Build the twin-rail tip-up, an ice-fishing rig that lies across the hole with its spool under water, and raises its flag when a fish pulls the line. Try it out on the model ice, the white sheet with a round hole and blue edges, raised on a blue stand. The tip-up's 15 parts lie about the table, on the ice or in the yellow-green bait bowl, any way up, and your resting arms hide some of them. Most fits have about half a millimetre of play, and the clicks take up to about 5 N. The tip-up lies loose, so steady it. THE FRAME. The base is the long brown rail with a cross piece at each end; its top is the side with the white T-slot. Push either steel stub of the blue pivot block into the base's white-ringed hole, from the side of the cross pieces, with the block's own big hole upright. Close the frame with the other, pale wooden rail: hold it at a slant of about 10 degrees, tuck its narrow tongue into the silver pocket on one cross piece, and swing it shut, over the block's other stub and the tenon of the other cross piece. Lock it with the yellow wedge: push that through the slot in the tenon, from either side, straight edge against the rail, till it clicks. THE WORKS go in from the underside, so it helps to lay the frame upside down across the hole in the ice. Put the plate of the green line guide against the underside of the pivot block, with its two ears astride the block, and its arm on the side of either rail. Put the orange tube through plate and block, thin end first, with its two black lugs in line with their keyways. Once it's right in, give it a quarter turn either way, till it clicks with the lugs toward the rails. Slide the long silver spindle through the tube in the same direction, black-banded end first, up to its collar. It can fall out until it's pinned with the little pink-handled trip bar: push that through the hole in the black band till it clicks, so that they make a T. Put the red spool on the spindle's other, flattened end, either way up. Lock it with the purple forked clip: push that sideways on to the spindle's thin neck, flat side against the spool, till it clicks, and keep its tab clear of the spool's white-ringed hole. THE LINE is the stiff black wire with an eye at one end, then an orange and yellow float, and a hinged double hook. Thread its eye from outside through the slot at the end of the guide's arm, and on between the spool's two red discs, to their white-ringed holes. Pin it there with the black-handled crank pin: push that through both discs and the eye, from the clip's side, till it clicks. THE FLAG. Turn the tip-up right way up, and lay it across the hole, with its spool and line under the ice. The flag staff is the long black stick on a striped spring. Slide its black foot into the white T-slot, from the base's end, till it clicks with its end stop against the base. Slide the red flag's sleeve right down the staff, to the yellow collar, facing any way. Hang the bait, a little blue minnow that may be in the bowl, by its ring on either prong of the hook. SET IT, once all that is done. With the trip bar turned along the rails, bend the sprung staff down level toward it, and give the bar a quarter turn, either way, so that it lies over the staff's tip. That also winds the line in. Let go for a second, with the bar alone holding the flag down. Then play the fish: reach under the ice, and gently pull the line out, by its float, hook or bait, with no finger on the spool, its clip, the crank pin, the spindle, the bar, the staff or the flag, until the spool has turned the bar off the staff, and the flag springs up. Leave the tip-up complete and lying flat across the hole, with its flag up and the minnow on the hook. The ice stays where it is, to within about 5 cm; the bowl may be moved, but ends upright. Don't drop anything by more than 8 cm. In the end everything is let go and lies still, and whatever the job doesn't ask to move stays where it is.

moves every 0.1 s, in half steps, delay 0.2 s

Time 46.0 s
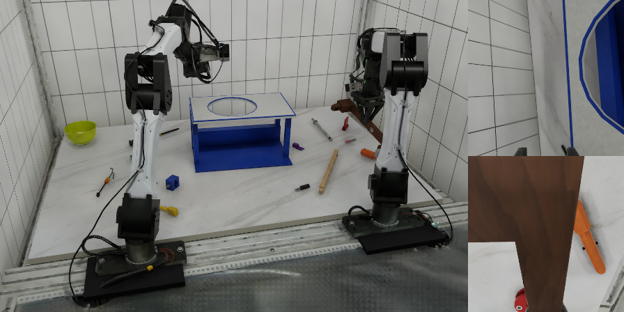C529 R601635549500600499593500536012 L478603574542569559507563422023

L436532531493484496500
L447532527493488496500
L447548525487484493500
L450556522484482490500
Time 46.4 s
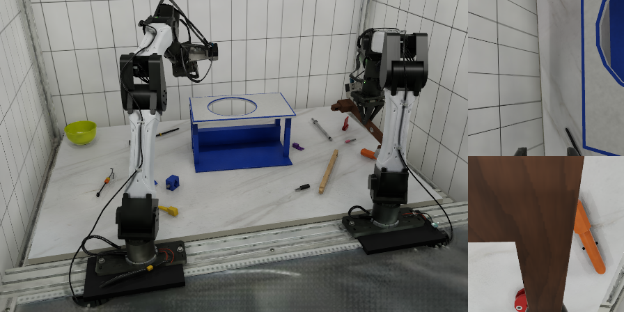C529 R601635549500600499593500536012 L467605578537569562513562423023

L443562524482478488500
L454552521486482489500
L451556518484480488500
L451558518484478488500
